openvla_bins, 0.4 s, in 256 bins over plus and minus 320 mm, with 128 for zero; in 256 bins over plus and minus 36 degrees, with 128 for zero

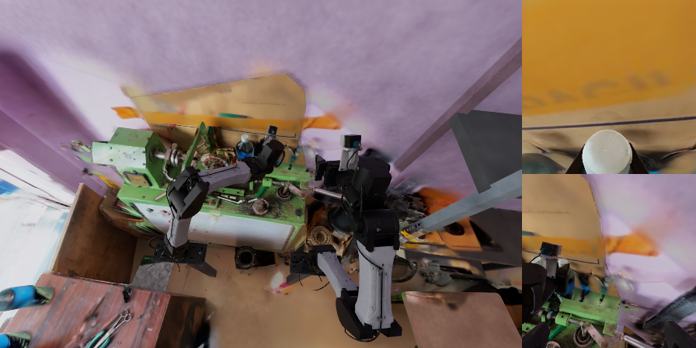R 213 -49 635, -10 -62 78, 99 -7 7, 93. L 30 -147 943, 6 -66 75, 98 19 10, 27. Camera 1033, 2 -51 -86

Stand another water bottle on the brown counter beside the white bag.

128 128 128 128 128 128 252 128 128 129 126 127 129 0
